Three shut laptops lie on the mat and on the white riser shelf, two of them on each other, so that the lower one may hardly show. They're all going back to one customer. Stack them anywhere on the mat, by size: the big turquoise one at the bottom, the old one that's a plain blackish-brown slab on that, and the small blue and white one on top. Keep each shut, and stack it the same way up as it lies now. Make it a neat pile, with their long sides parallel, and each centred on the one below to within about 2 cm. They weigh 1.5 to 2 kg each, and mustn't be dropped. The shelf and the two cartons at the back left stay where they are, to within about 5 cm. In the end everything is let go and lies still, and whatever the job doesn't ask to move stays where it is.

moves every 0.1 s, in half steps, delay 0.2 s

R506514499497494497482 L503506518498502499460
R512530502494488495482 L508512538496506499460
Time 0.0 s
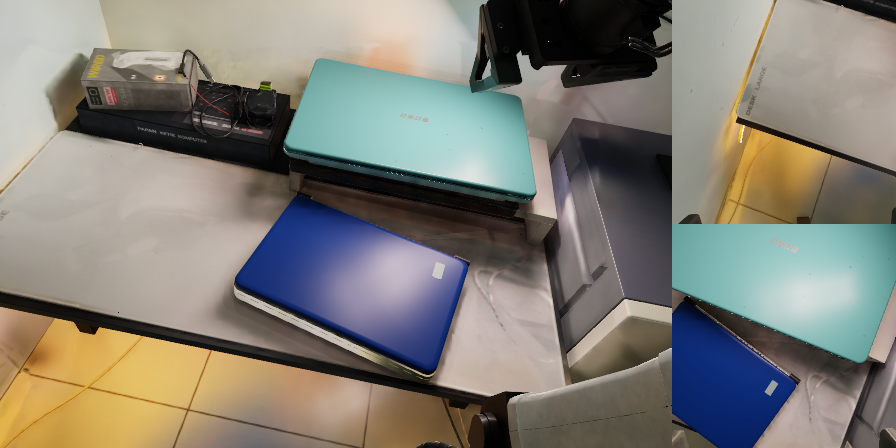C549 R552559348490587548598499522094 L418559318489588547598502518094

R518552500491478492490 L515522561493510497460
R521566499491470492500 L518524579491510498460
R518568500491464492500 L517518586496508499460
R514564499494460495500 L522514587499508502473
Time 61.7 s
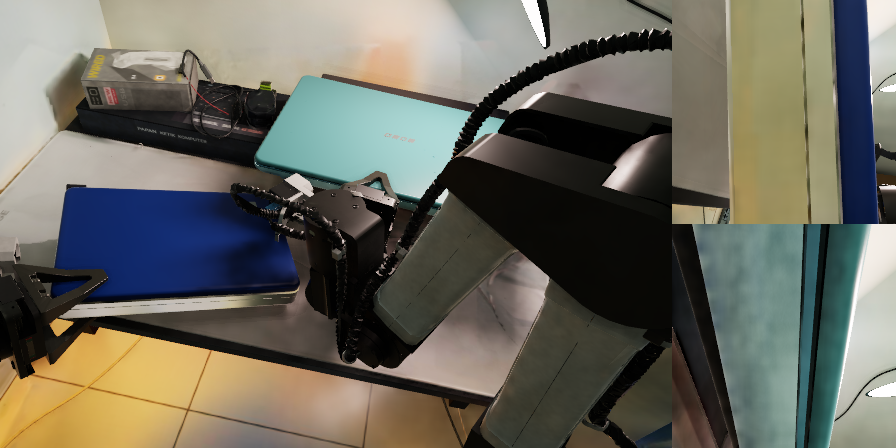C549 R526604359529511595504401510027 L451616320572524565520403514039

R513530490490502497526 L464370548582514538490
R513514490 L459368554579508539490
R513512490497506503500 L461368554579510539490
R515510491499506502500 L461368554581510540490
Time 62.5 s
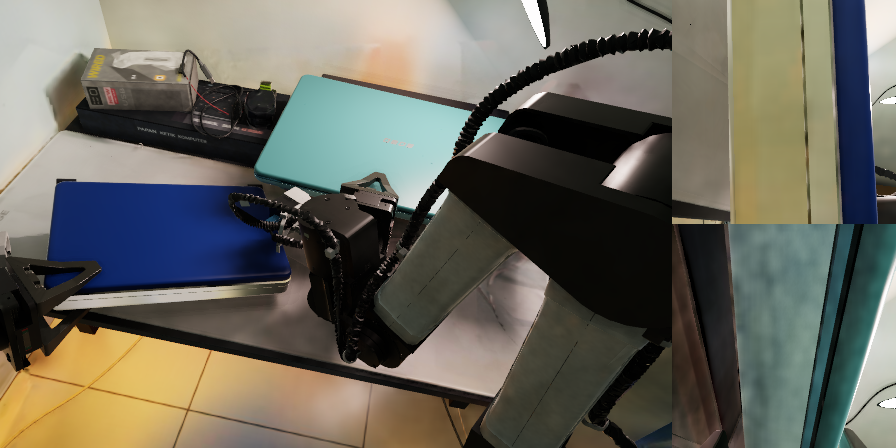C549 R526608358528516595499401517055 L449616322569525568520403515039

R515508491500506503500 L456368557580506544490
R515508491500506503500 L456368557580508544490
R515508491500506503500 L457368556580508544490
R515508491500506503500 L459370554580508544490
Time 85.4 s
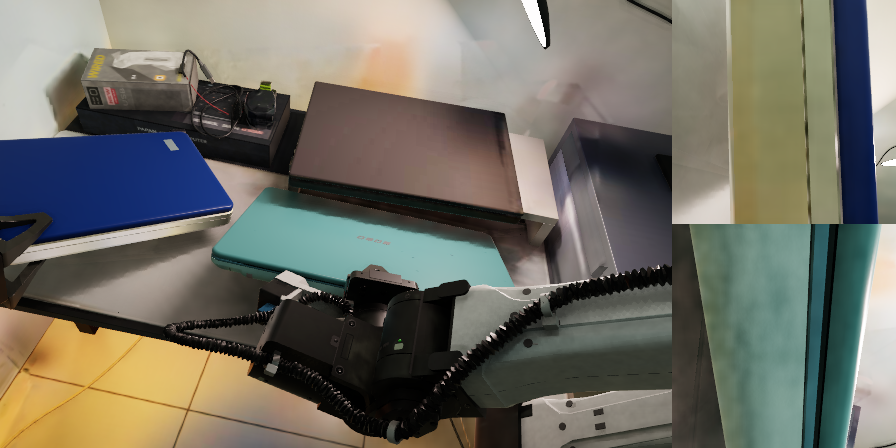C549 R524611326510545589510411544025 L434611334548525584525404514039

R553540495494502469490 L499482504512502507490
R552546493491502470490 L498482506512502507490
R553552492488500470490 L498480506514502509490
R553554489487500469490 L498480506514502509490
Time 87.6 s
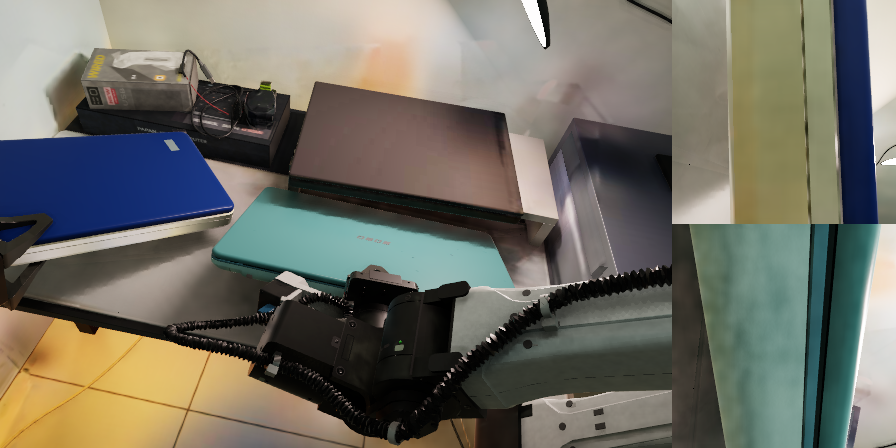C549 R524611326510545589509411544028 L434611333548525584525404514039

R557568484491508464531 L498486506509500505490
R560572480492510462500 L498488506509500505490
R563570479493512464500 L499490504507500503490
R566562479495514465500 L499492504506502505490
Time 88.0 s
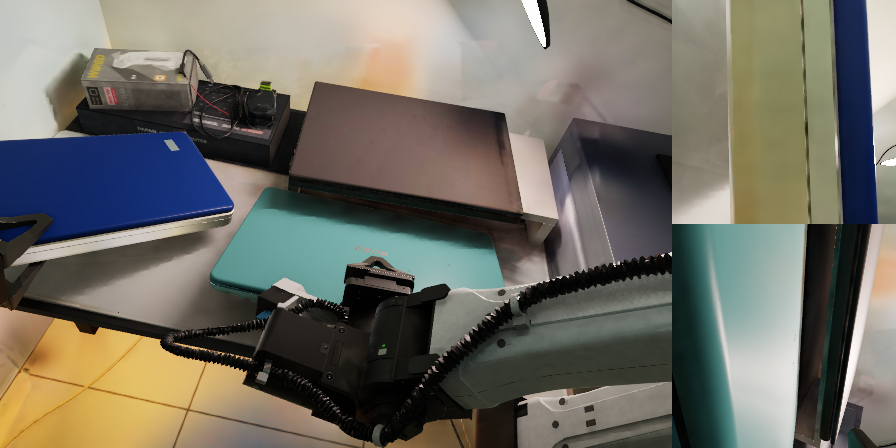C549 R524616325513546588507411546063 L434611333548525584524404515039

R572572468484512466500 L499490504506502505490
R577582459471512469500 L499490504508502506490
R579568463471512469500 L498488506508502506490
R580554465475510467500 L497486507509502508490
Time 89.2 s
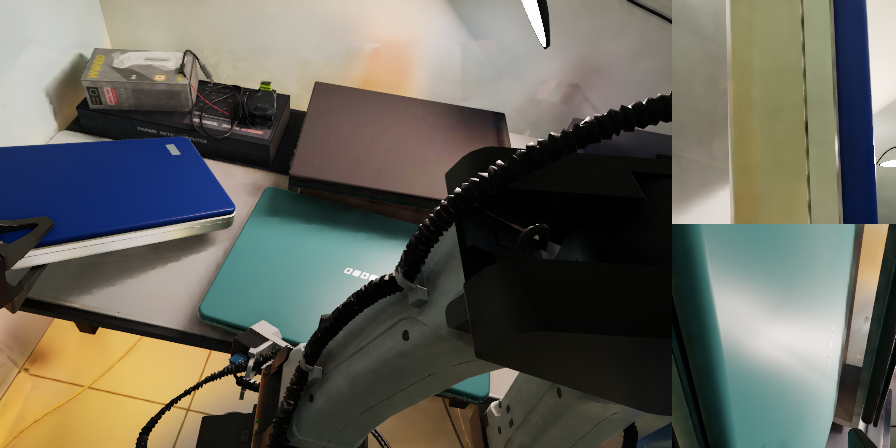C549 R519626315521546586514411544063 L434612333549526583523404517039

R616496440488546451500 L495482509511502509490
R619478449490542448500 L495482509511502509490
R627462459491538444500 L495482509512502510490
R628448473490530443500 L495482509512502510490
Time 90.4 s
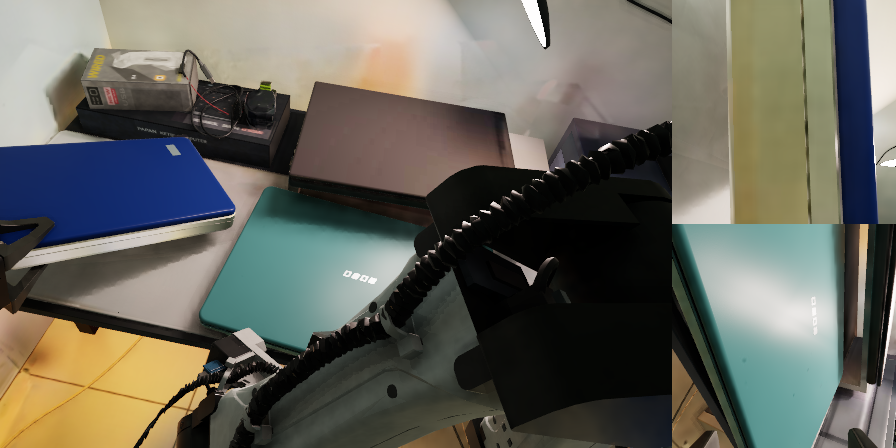C549 R516618306526550583526414544063 L434612333549526583523404516039

R609466493490514443500 L495482509512500507490
R609472493488514441500 L495482509512500507490
R610478494490514440500 L495482509512500507490
R609484493489516437500 L495482509512500507490
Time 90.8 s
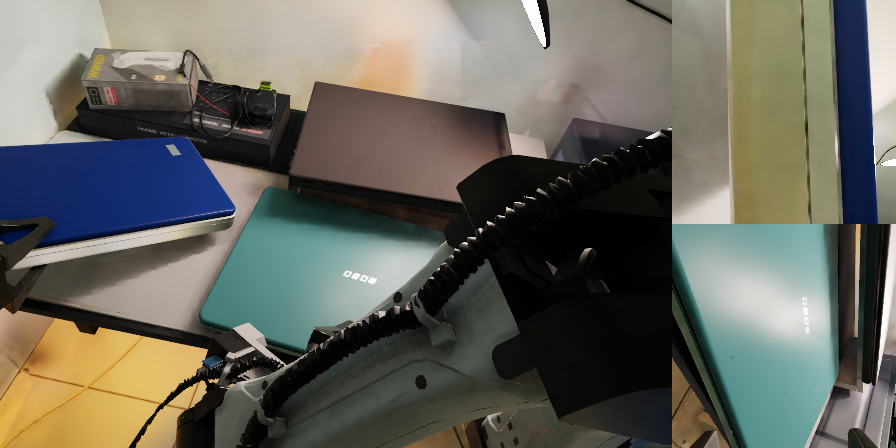C549 R516615306525551583527415544063 L434612333549526583524404516039

R609486493491516438500 L494480508512500507490
R609488493490516440500 L494480508512500507490
R610488494490516440500 L494482508512500507490
R609490493490516440500 L495482509512500507490
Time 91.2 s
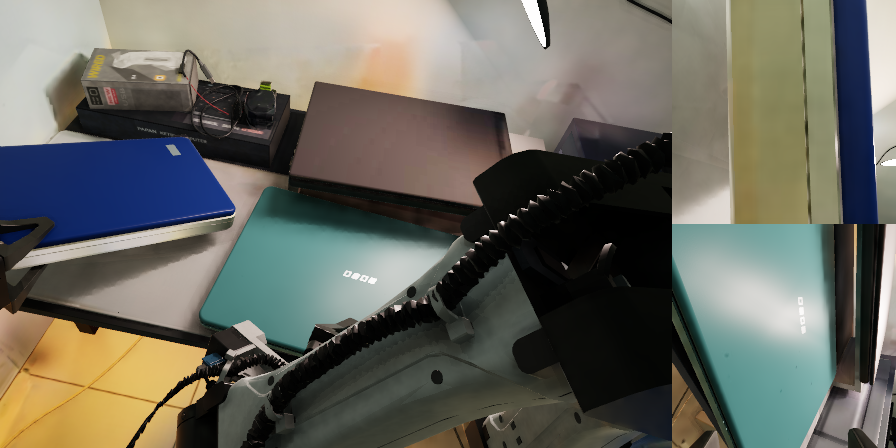C549 R516615306525551583527415545063 L434612333549526583524404516039

R609490493490516440500 L495482509512500507490
R609490493490516440500 L495480509512500507490
R609490493490516440500 L495482509512500507490
R609490493490516440500 L495482509512500507490
R606490493490514440500 L494482508512500507490
R596488493492514447500 L494480508512500507490
R576486495493512455500 L494480508512500507490
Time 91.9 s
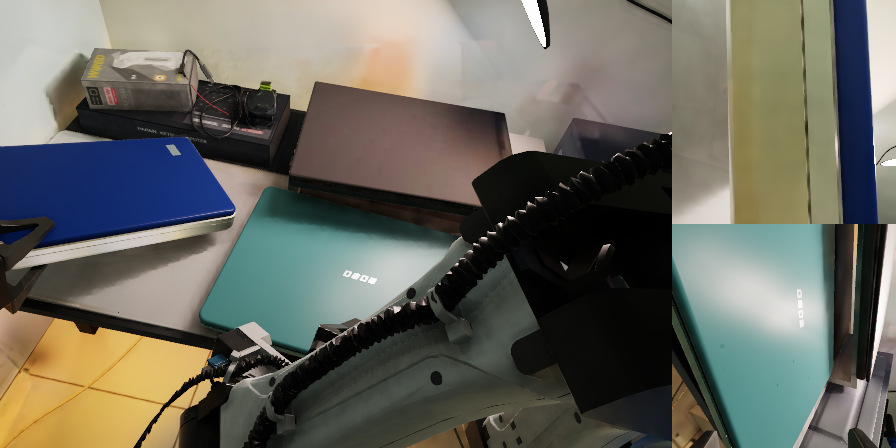C549 R521615305530550581520413546063 L434612333549526583524404516039

R565486496495512462500 L495482509512500507490
R563488495495512465500 L495482509512500507490
R562488496495512465500 L495482509512500507490
R562488496495512465500 L495480509512500507490
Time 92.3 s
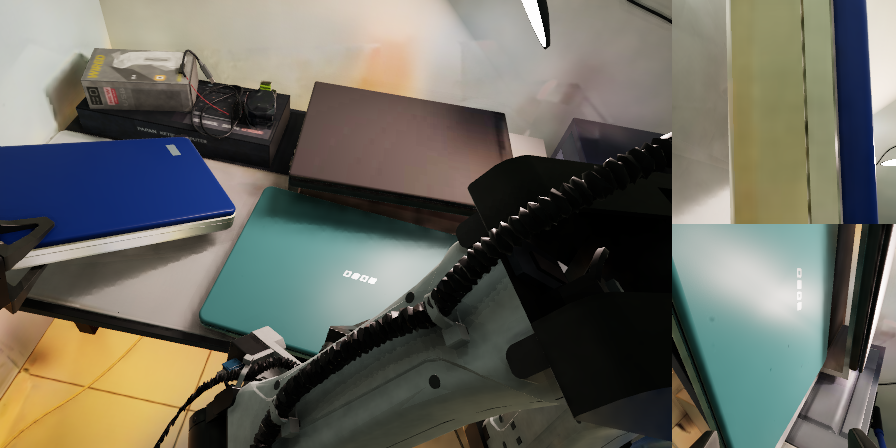C549 R522615305531550581518413546063 L434612333549526583524404516039

R562488496495512465500 L494482508512500507490
R561488495495512465500 L494482508512500507490
R561488495495512465500 L494480508512500507490
R555486496497510469500 L495480509512500507490
R549486496497508472500 L495482509512500507490
R548488498497508472500 L495480509512500507490
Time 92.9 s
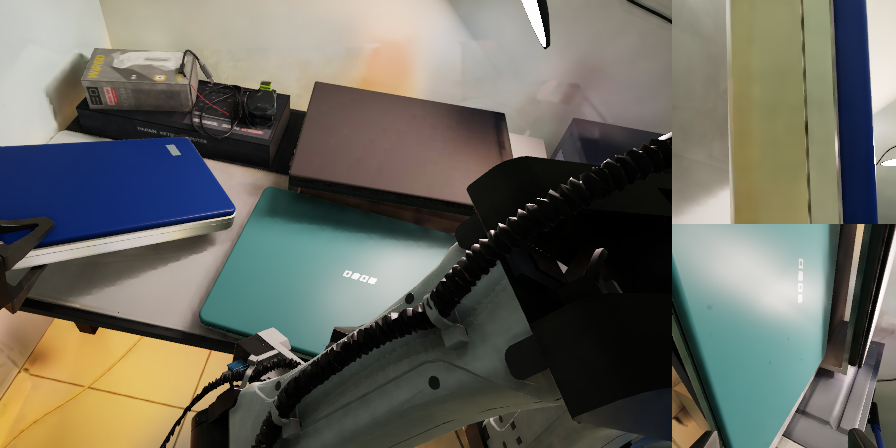C549 R523615305534549580516413547063 L434612333549526583523404516039

R547488497497508472500 L494480508512500507490
R545486498499508473500 L494482508512500507490
R545486498499508473500 L494482508512500507490
R541484513497506475500 L495480509512500507490
R538482526498502477500 L494482511512500507490
R532480552497496482500 L492482509512500507490
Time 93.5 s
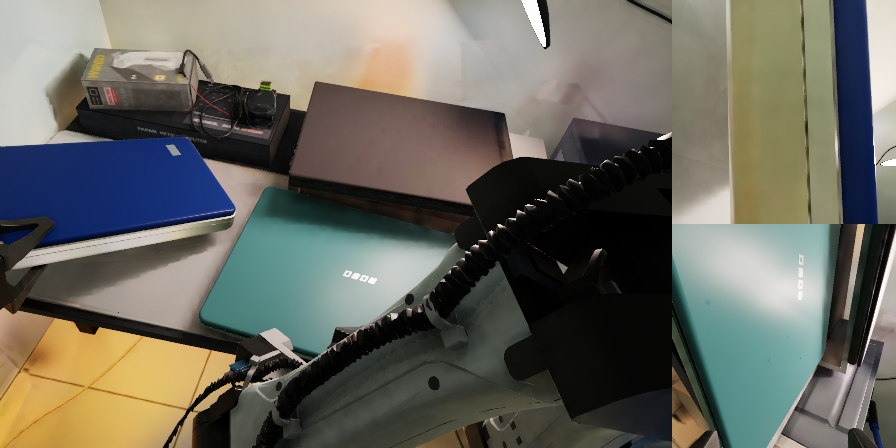C549 R524615305534549580515413547063 L434612333549526583523404516039

R522480575499488489500 L491482511512498507490
R514484565499486492500 L491480511512500507490
R507490570503482490500 L491480511512500507490
R502496577504478488500 L490480512511498509490
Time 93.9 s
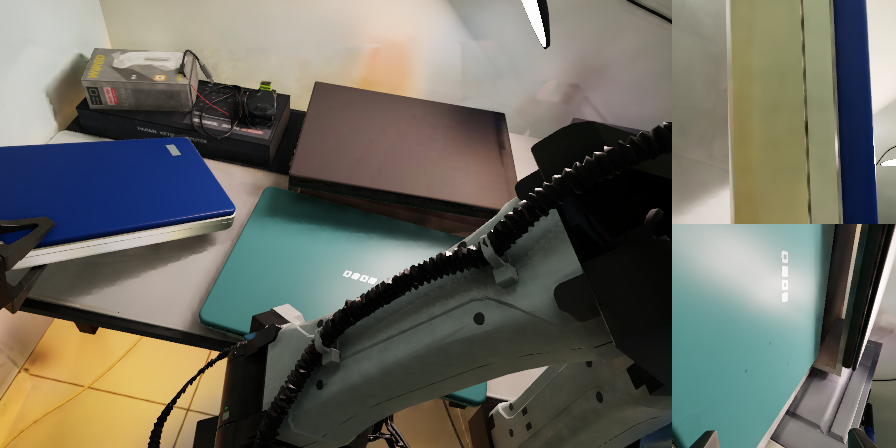C549 R527613314536551578516414549063 L434612333549526583523404516039

R503496572505482491500 L490480512511498509490
R502500577506480492500 L490480512511498509490
R498508581508478491500 L490480512511498509490
R500512570508482491500 L490480512511498509490
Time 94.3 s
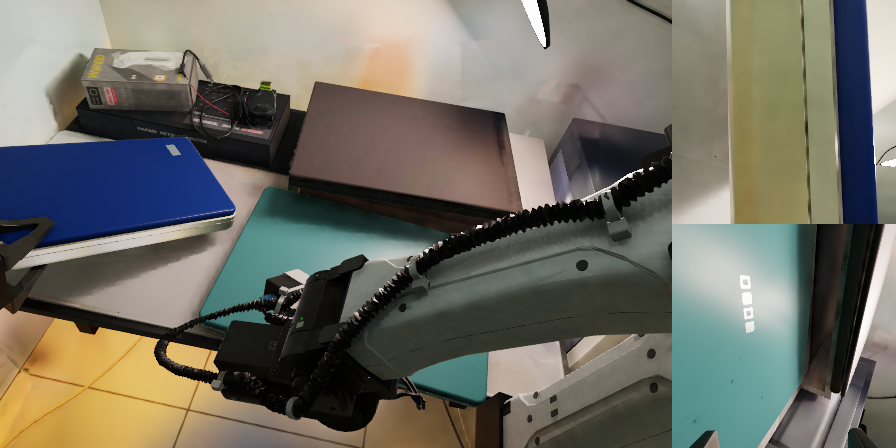C549 R529613326530549582512413548063 L434612333549526583523404516039

R495504579512484494500 L490480512511498509490
R487496582517482501500 L488480511511498509490
R488492575517486504500 L488480511511498509490
R484488570518486507500 L488480511512498510490
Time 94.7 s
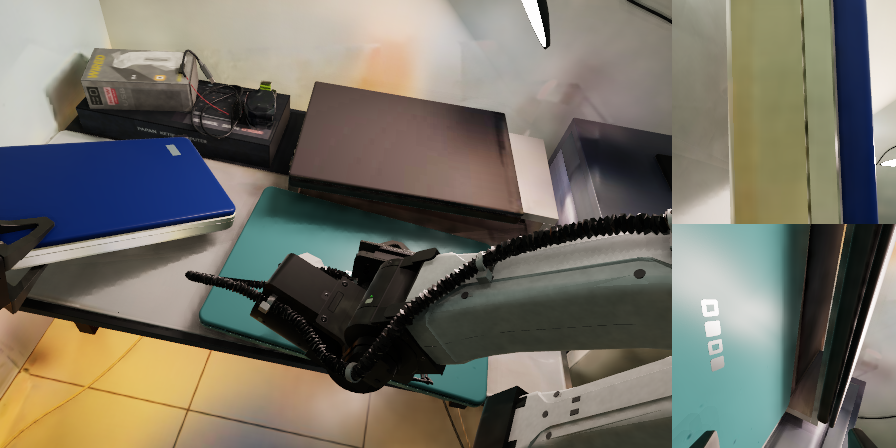C549 R532616336529546584506411546063 L434612333549526583523404516039

R477486564517484511500 L490480512512498510490
R483496556512486510500 L490480512512498510490
R488500547511486509500 L490480512511498509490
R481498539510486510500 L488480511512498510490
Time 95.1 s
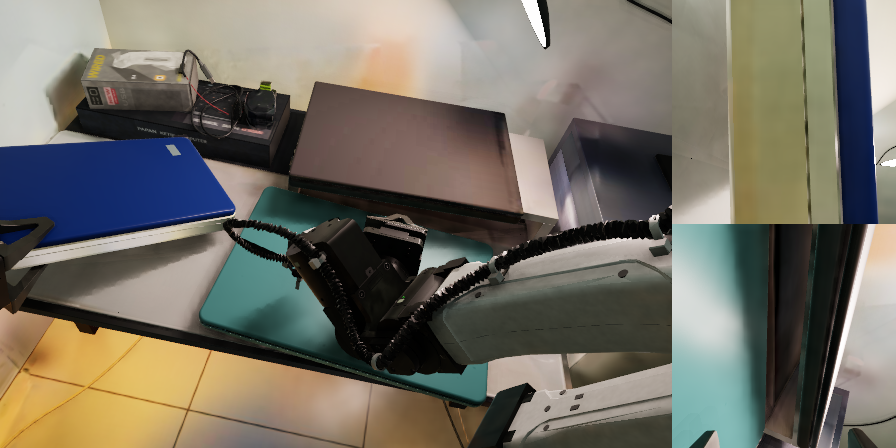C549 R534614345528538588505408539063 L434612333549526583523404516039

R481498526507486511500 L488480511512498510490
R482496522507488511500 L490480512512498510490
R486498520505490509500 L490480512512498510490
R491502521504492508500 L490480512512498510490
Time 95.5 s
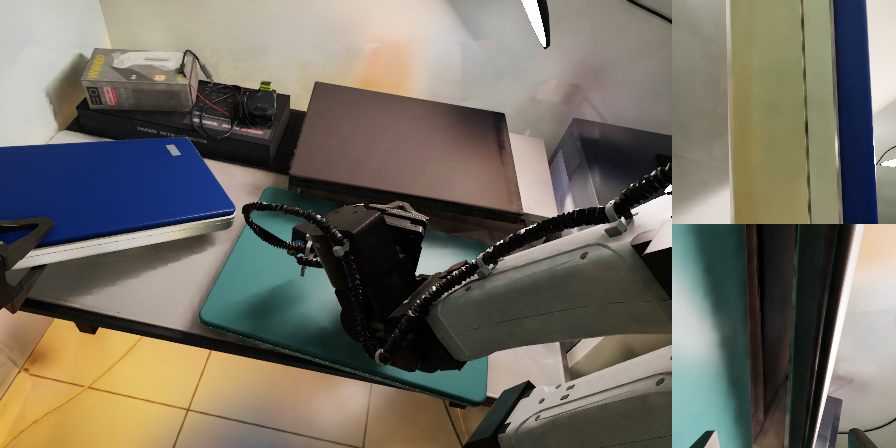C549 R533613350526535590505406534063 L434612333549526583523404516039

R492504522504492508500 L488480511512498510490
R492502522505492509500 L488480511512498510490
R490502515505490509500 L488480511512498510490
R487504510502490510500 L490480512512498510490
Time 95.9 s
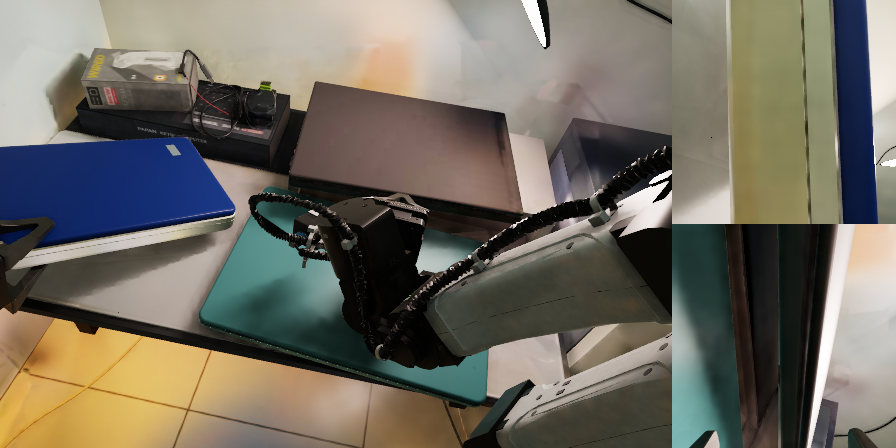C549 R534613352526533591505406533063 L434612333549526583523404516039

R486504504501490508500 L490480512512498510490
R488506506501492508500 L490480512512498510490
R489506504499492507500 L490480512512498510490
R489508504499492507500 L488480511512498510490
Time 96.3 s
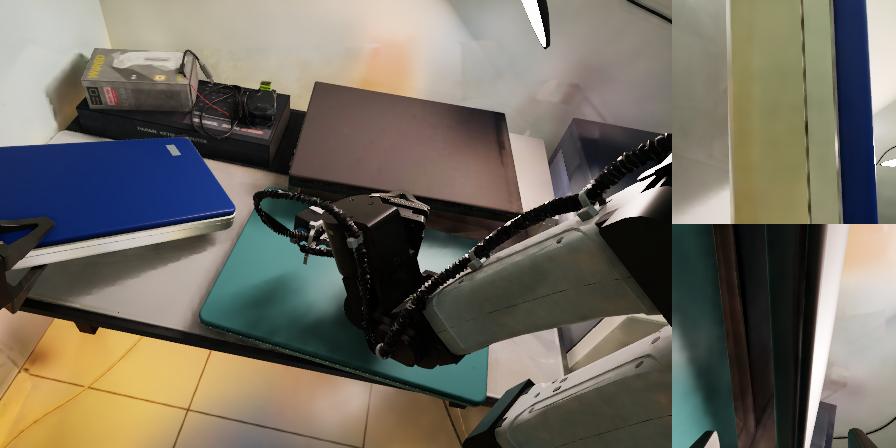C549 R534612353525532591506405532063 L434612333549526583523404516039

R489508504499492507500 L488480511512498510490
R489508504499492507500 L488480511512498510490
R490508502499492507500 L490480512512498510490
R490508502499492507500 L490480512512498510490
R490508502499492507500 L490480512512498510490
R490508502499492507500 L490480512512498510490
R490508502499492507500 L488480511512498510490
R490508502499492507500 L488480511512498510490
R492506504498494506500 L490480512514498509490
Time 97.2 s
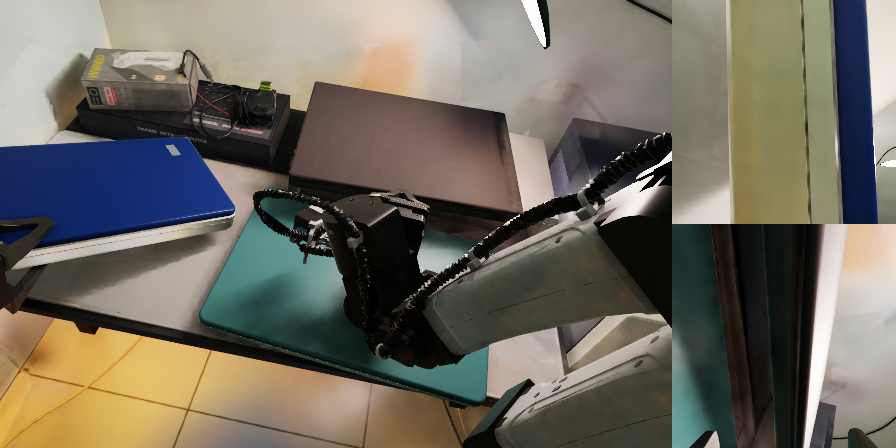C549 R533612353524532592507405531063 L434612333548526584523404517039

R493504502499496504500 L491480511514500509490
R496502502 L491480511512500510490
L491480511512500510490
L491480511512500510490
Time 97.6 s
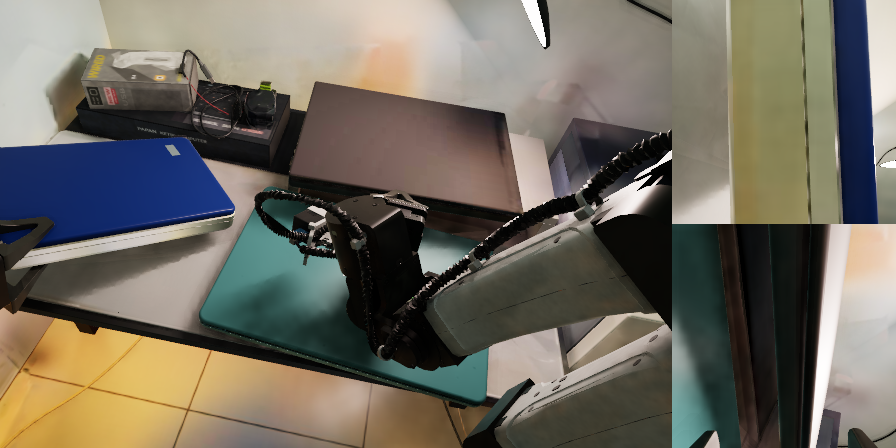C549 R533613354521533592508406532063 L434612333548526584523404517039

L491480511512500510490
L491480511512500510490
R502502507503498500500 L491480511512500510490
R504502514 L491480511512500510490
R510502526508496499500 L491480511512500510490
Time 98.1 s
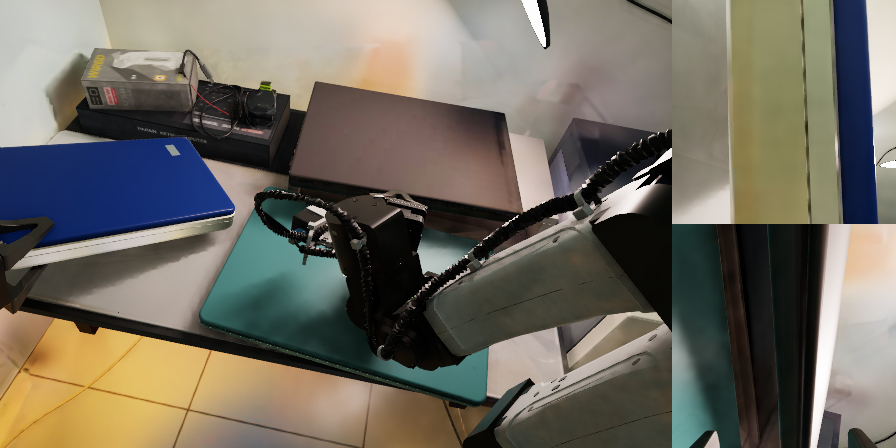C549 R532613354521533592508406532063 L434612333548526584523404517039

R510496539514494499500 L490482512514500511490
R509492546517490498500 L491482511512500510490
R504482549521486499500 L491484511512500510490
R498472553524482502493 L492486509512500510490
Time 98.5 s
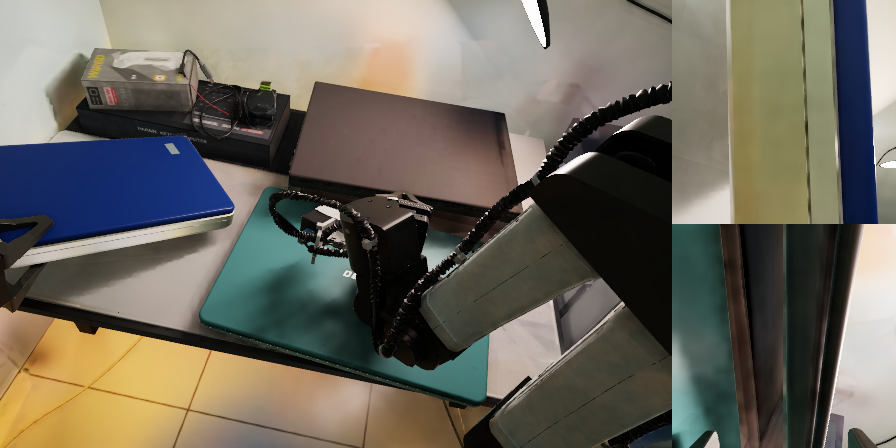C549 R536617358523532592505405531063 L434611333548526584523404516039

R495470547523482503493 L492486509512500510490
R489470535520482504495 L492486509512500510490
R486470533520484504483 L492486509512500510490
R487474528516486503483 L492486509512500510490
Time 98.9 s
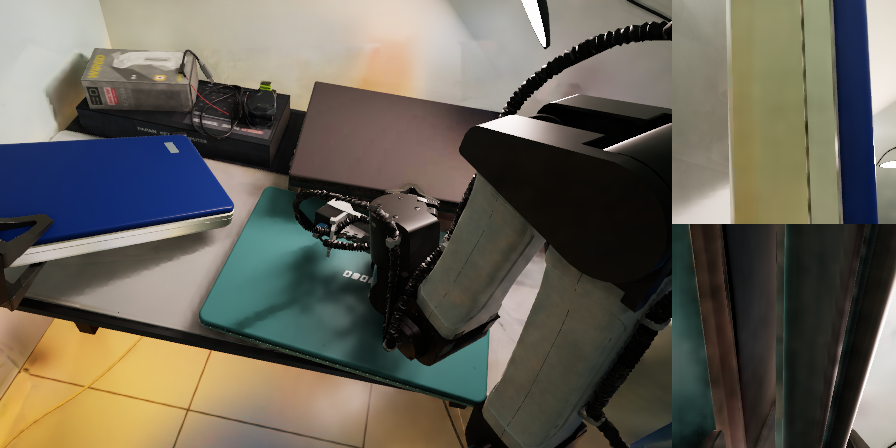C549 R539617365518524595503403524053 L434611333548526584523404516039

R490478528514488501491 L494484508512500510490
R490484522509490502500 L492480509514500511490
R488484524509492502500 L492478509514500511490
R487484526509492502500 L494478508514500511490
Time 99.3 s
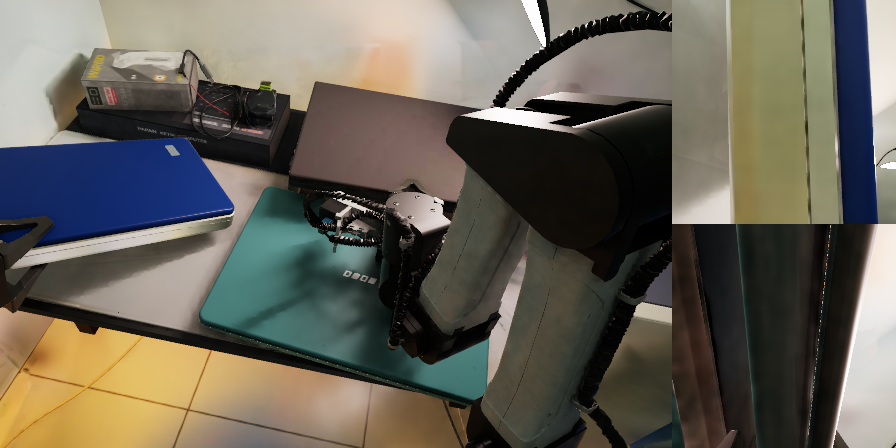C549 R540616367514521597503402521040 L434612333548526583522404517039

R488484524509494502500 L494478508514500511490
R490486522507494501500 L494478508514500511490
R490486522507494501500 L494478508514500511490
R489486520506494502500 L494478508514500511490
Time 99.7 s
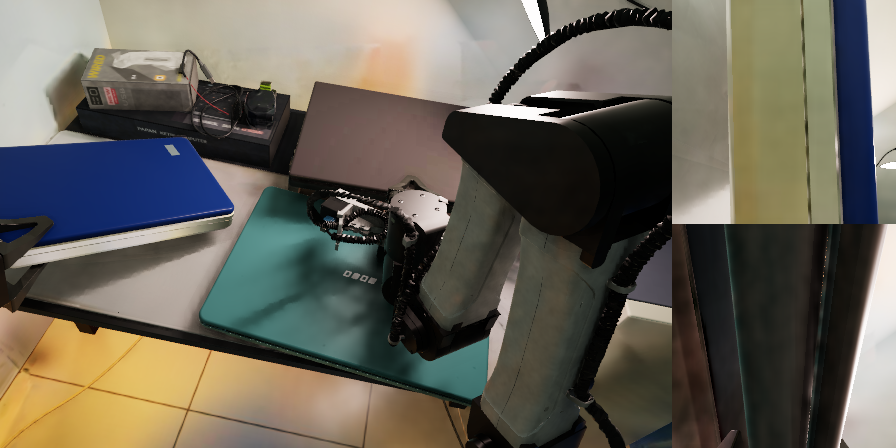C549 R540616369513520597502402520040 L434612333548526583523404517039

R489486517506496502500 L494478508514500511490
R489486514506496502460 L494478508514500511490
R490486512506496502460 L494478508514500511490
R491496511500496500470 L494478508514500511490
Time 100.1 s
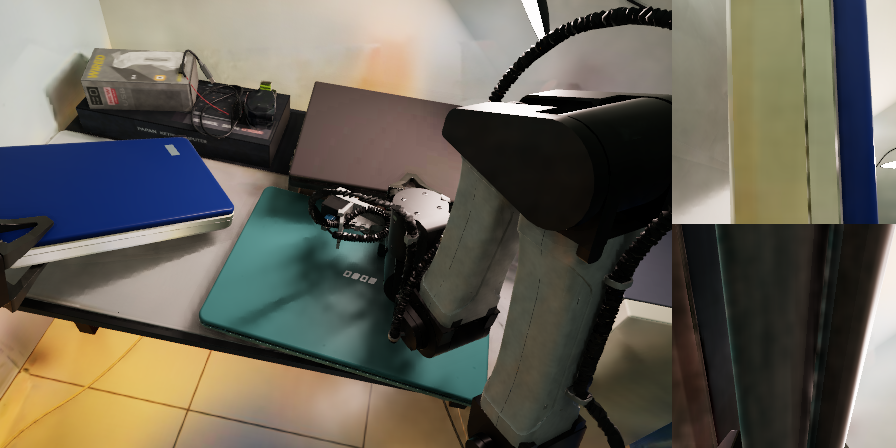C549 R539614370512518598503402517031 L434612333548526583523404517039

R491496511501496498470 L494478508512500510490
R491496511501496498470 L494478508512500510490
R491496511 L494478508514500509490
R491496511 L494478508514500509490
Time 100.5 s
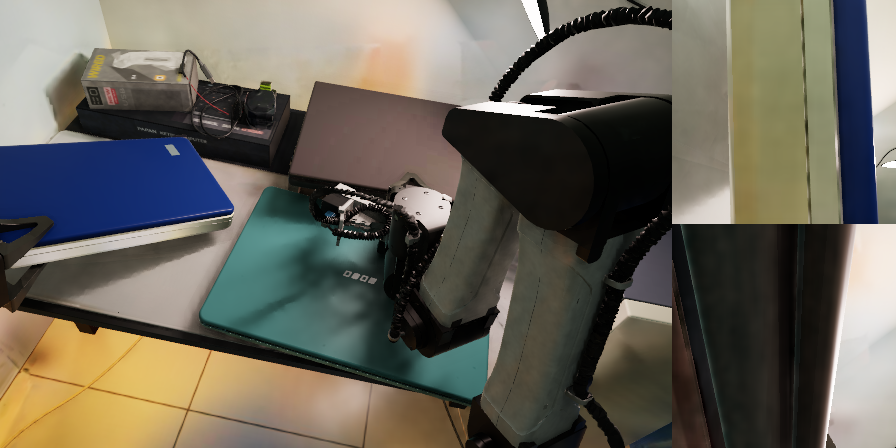C549 R539614370512517598503402517031 L434612333548526583524404516039

R491496511 L495478506514500509490
R491496511 L495478506514500509490
R491496511 L495478506514500509490
R491496508 L495478506514500509490
R492496504 L495478506514500509490
R493496502 L495478506514500509490
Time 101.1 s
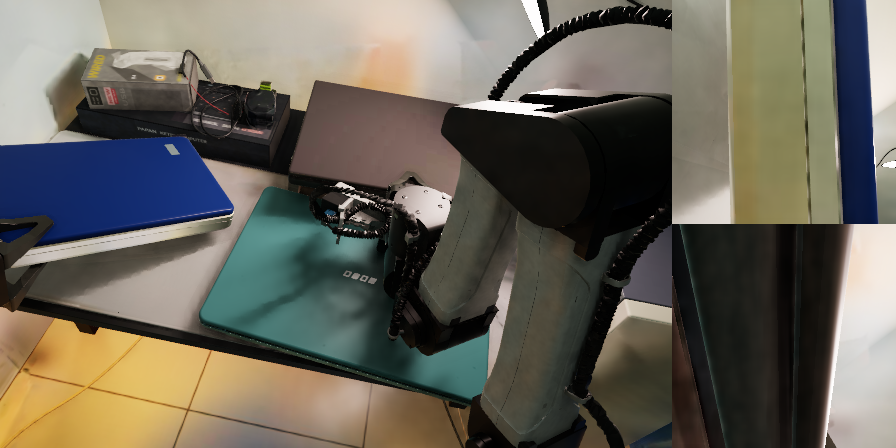C549 R539614371512517598504402517030 L434612333548526583524404516039

R493498502 L495478506514500509490
R493498502 L495478506514500509490
R490498500 L495480506514500509490
R487500497498496499490 L495480506514498509490
R474506487496492499490 L495480506512498510490
R465512479494488498490 L495480506512498510490
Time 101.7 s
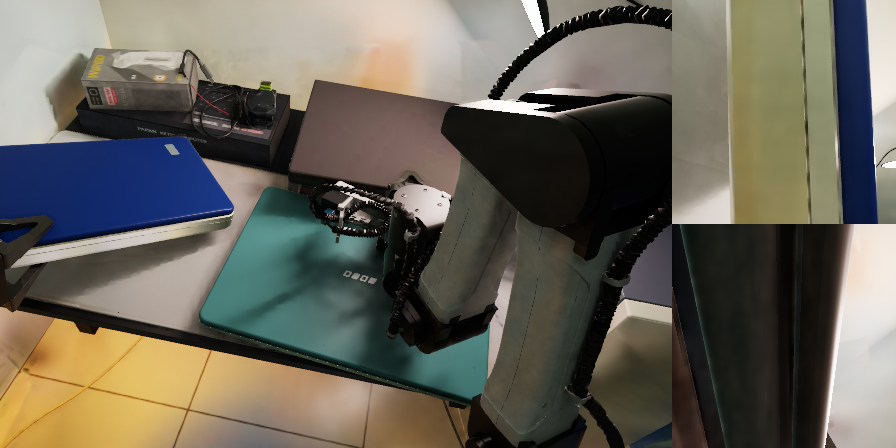C549 R539614371512517598504401517030 L434612333548526583523404517039

R461512468493492497490 L496480505512498510490
R457514457491494498490 L496480505512498510490
R461514456491494498490 L496480505512498510490
R469514459491494498490 L496480505512498510490
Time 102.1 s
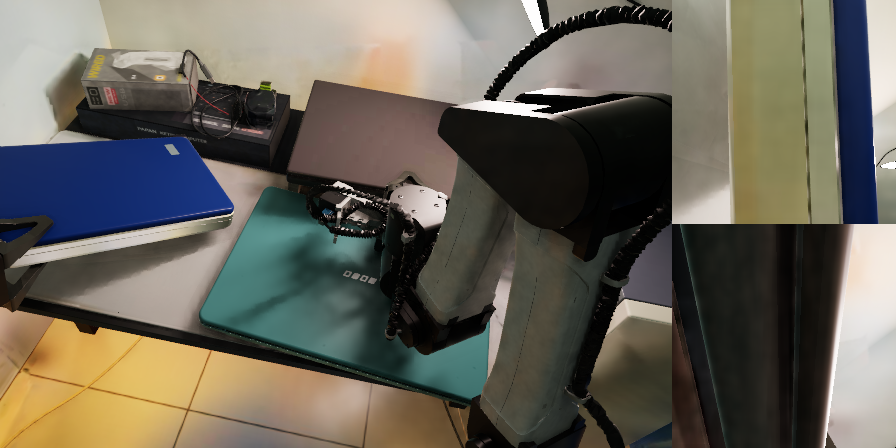C549 R537614370513517598504401516030 L434612333548526583523404517039

R479514465490492497490 L496480505512498510490
R484514469490492497490 L496480505512498510490
R491512472493494497522 L496480505514500511490
R497510475494498498522 L496480505514500511490
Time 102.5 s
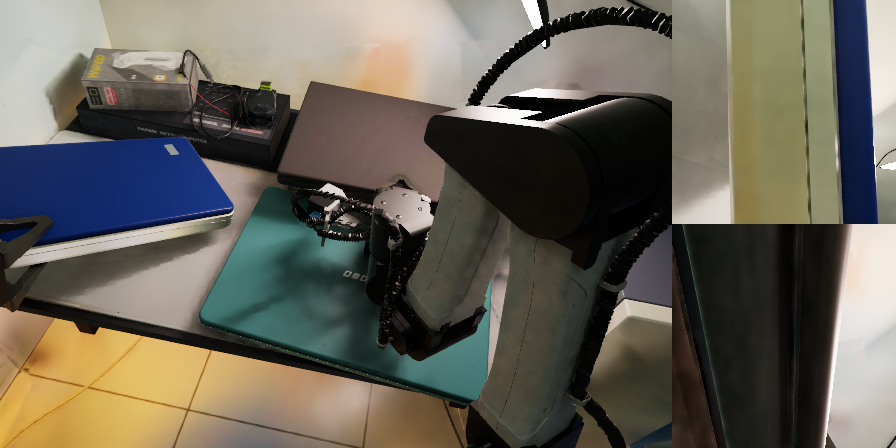C549 R535614368514517598504401516030 L434612333548526584522404517039

R502506478497500497520 L496480505514500511490
R514494489502508501500 L496480505514500511490
R518492494503508503500 L496480505514500511490
R520492501503510503500 L496480505514500511490
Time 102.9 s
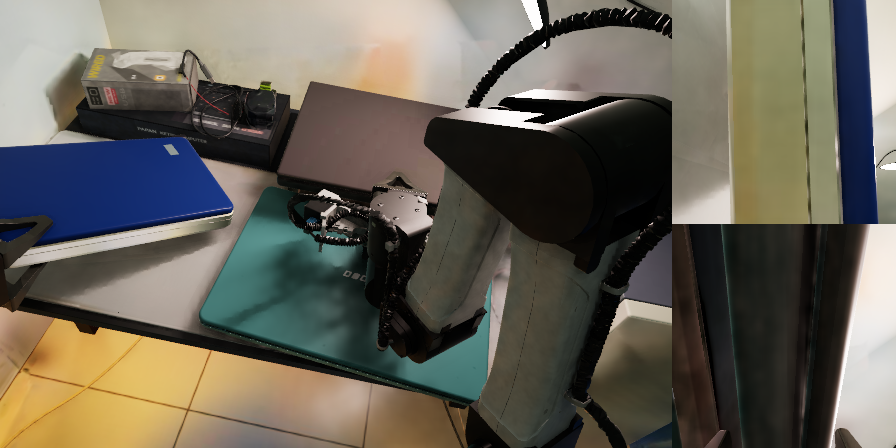C549 R534615367512519597502402519051 L434612334548526584522404517039

R517490504503508503500 L496480505514500511490
R515490510505508504500 L496480505514500511490
R514494511503506503500 L496480505514500511490
R511498506 L496480505514500511490
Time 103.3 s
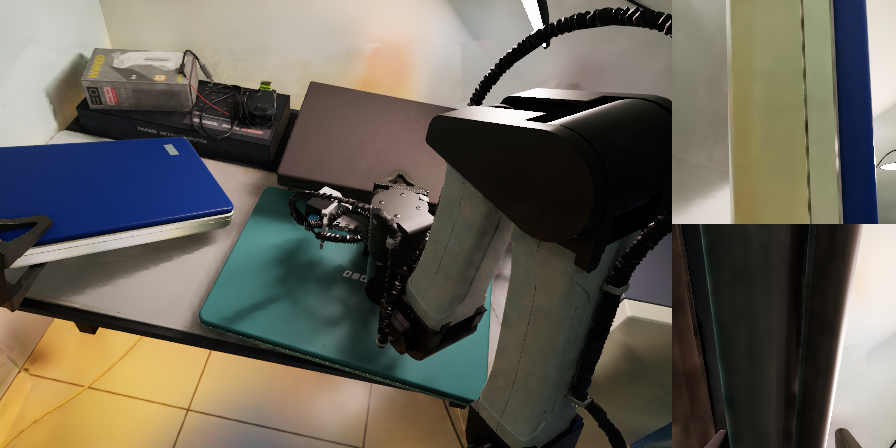C549 R535614369514517598502402517051 L434612334548526584522404517039

R510504500 L496480505514500511490
R508508494 L496480505514500511490
R508506494499504502460 L495480506514500511490
R508504494500504503460 L494480508514500511490
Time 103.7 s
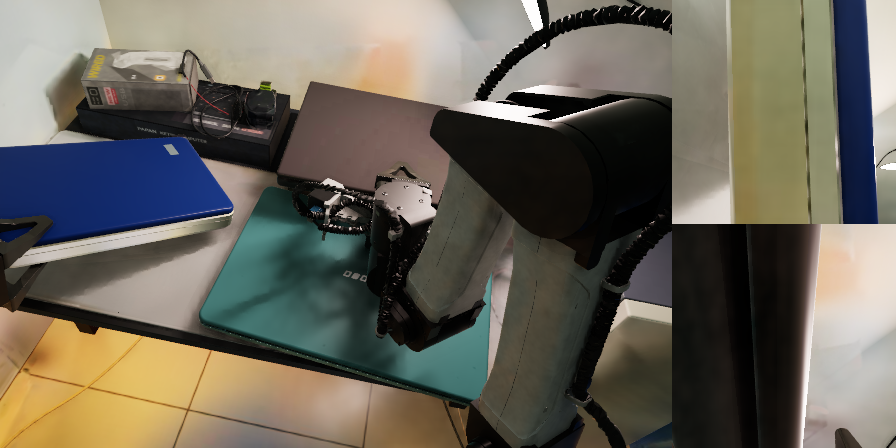C549 R535613371514517598502401517051 L434612333548526584522404517039

R508498494502504504467 L494480508514500511490
R509498495502504501469 L492480509514500511490
R511498493500504500469 L492480509514500511490
R511498493500504500469 L492480509514500511490
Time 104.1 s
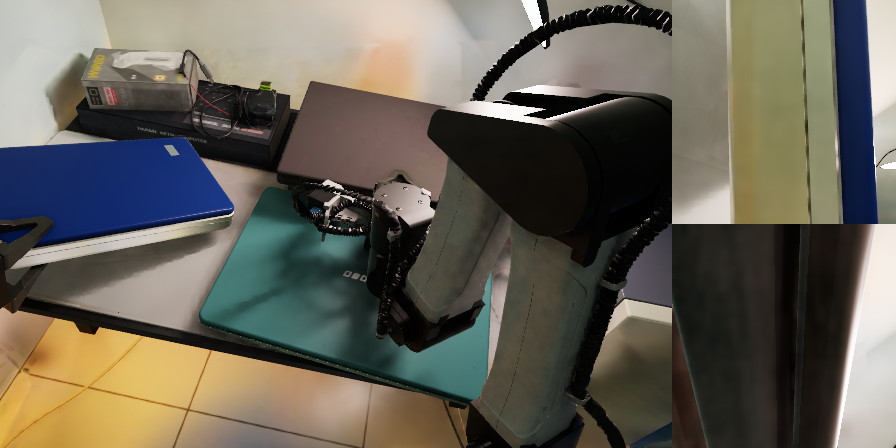C549 R535614371513517598503402517031 L434612333548526584523404517039

R509498492 L492478509514500511490
R511500493 L492480509514500511490
R511500493 L492480509514500511490
R511498493 L492480509514500511490
R511498493 L492478509514500511490
R511500493 L492480509512500510490
R511490493502506501490 L492480509512500510490
R511482493505506504490 L492480509512500510490
R510452498515506510490 L492480509512498510490
R507422503525508517490 L492480509511498509490
R507408503529508518490 L492480509511498509490
R508384506538508526490 L494482508511498509490
R506364508546508529471 L494482508512500507490
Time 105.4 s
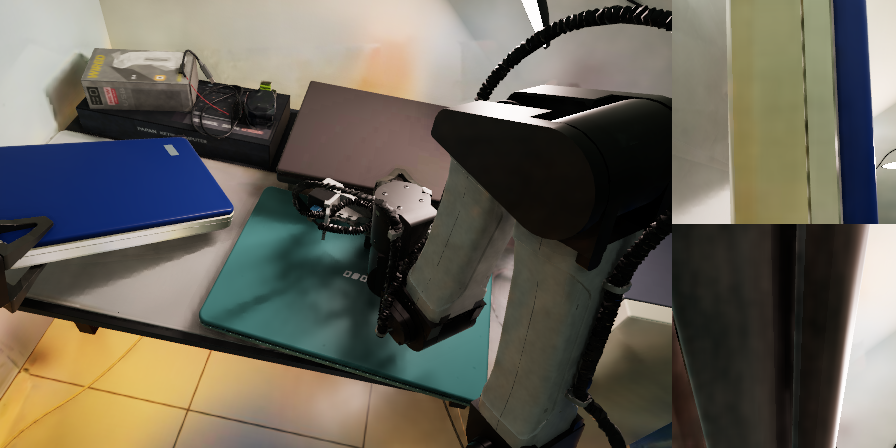C549 R535611371513516598504401515028 L434612333547526584524404517039

R505368507546508532473 L495484509511500506490
R501370498543508533473 L495484509511500506490
R498368490540508533473 L495484509512500507490
R492370478536508532490 L495484509512500507490
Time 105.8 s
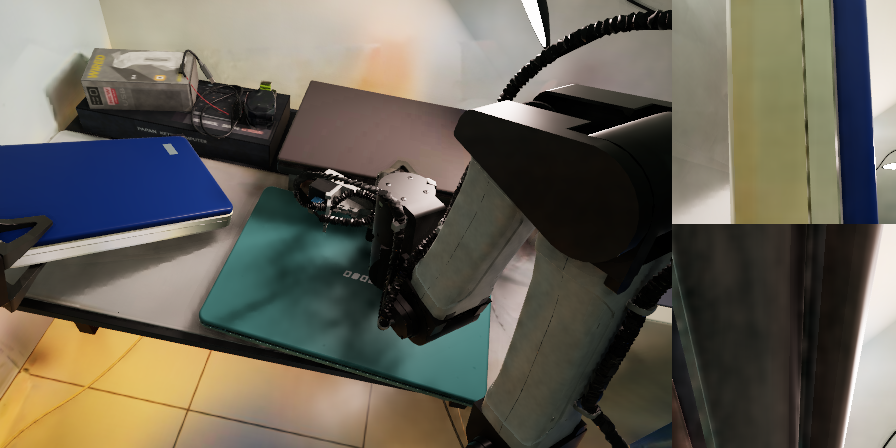C549 R535609371513516598504401516027 L434612333547526584524404517039

R490374468533510532490 L495482509512500507490
R488376461535512533490 L495482509512500507490
R487380459533512535490 L495482509512500507490
R490384456533514535490 L494482511512500507490
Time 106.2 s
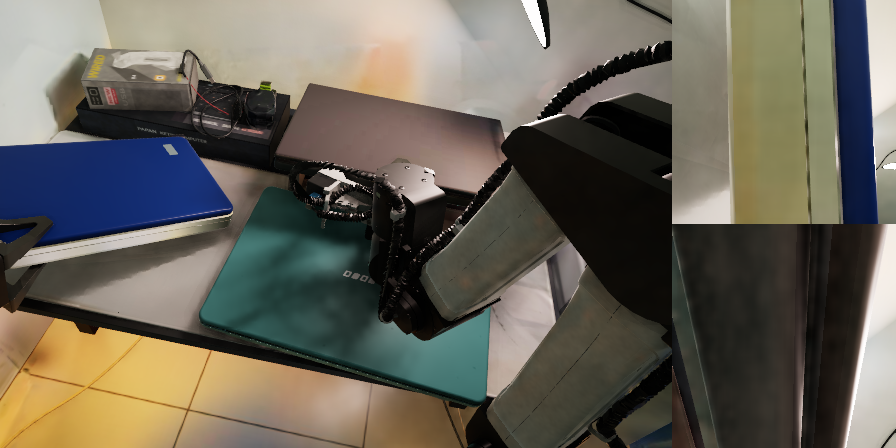C549 R533606368513520597505402520027 L434612333547527584524404517039

R493388455532516537490 L494482511512500507490
R495388455532518537490 L494482511512500507490
R500390456531520538490 L494482511512500507490
R503390456531524538490 L494482511512500507490
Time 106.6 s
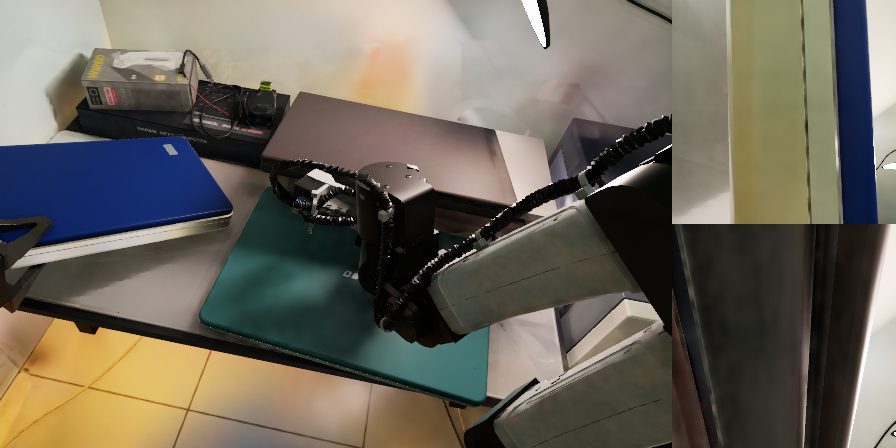C549 R530603361513524596506403524027 L434612333547527584524404517039

R506390458532526539490 L494480511512500507490
R507390459532530539490 L494480511512500510490
R508388462531532541490 L492480509512500510490
R510388462531534538490 L492480509512500510490
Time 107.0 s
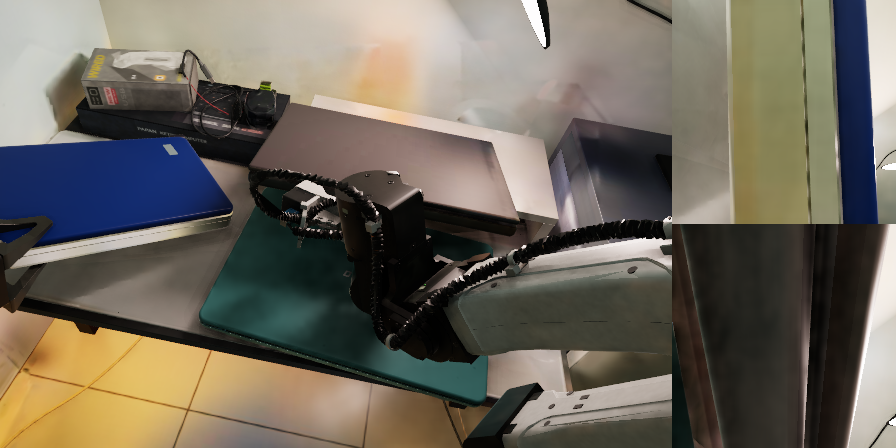C549 R527601352513528595506404528027 L434612333547527584523404517039

R512388460531536538490 L492480509512500510490
R516388459533536535490 L494480511512500510490
R518388458535538533490 L494480511512500510490
R518392458536536529490 L492480509512500510490
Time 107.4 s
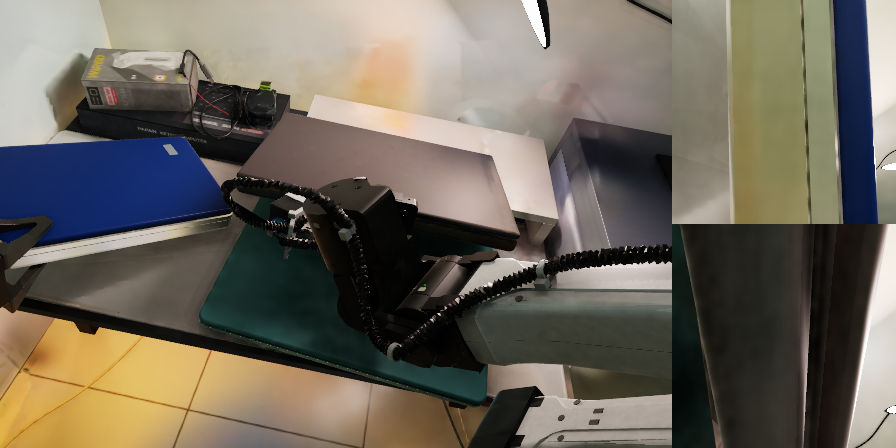C549 R524599345515533593508406532026 L434612333547527584523404517039

R521392458538536526490 L492480509512500510490
R521396458541534523490 L492480509512500510490
R520398460545530518490 L494480511512500510490
R519400464547526515490 L494480511512500510490
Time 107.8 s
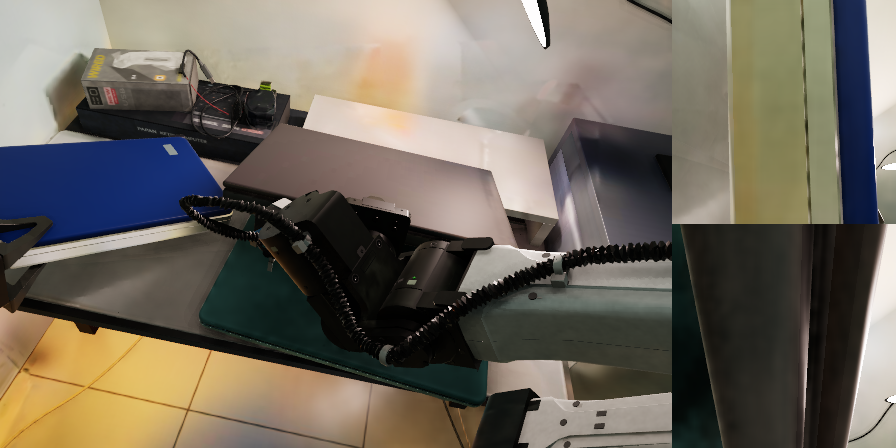C549 R522598338516537592509407535027 L434612333547527584523404517039

R517402470550524512490 L492480509512500510490
R515404476552520512490 L492480509512500510490
R512408482556516510490 L492480509512500510490
R513414484556510507490 L492480509512500510490
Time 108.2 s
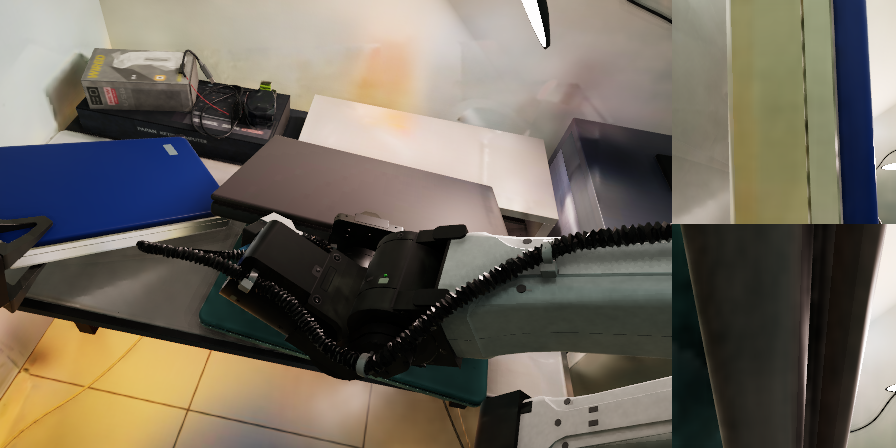C549 R520597332518538591510407536027 L434612333547527584523404517039

R509416486556506507490 L492480509512500510490
R503420490555502506490 L494480511512500510490
R498422490554496500490 L494480511514500511490
R496424492553492495490 L494480511512500510490
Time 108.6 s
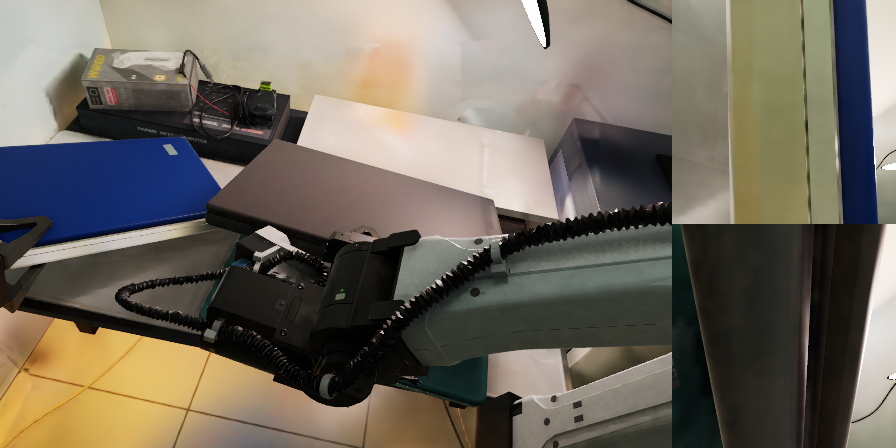C549 R519600328518536591517407533027 L434612333547527584523404517039

R497422495553490486490 L492480509514500511490
R501402506566492489490 L491480511514500511490
R497392513570492503490 L491480511514500511490
R499402517562494504490 L492480509514500511490
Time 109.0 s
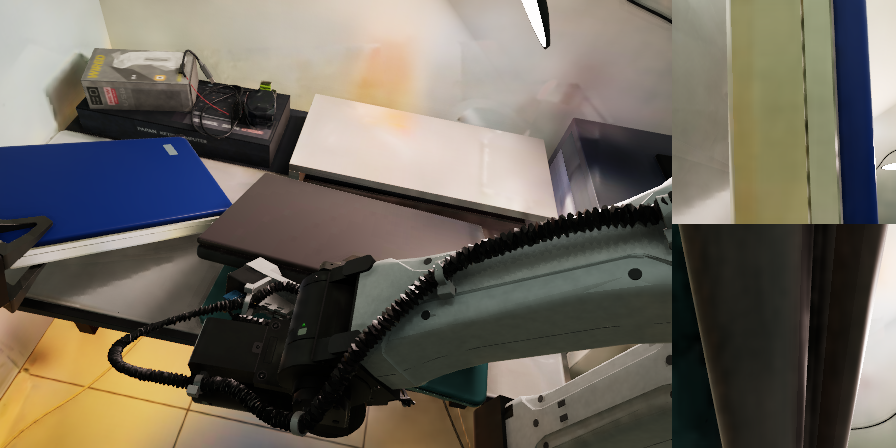C549 R518605324518541589511409540027 L434612333547527584523404517039

R499408517555494506490 L492480509514500511490
R499416517551494508490 L492480509514500511490
R499420517548494508490 L494480511514500511490
R500426516545496508490 L494480511514500511490
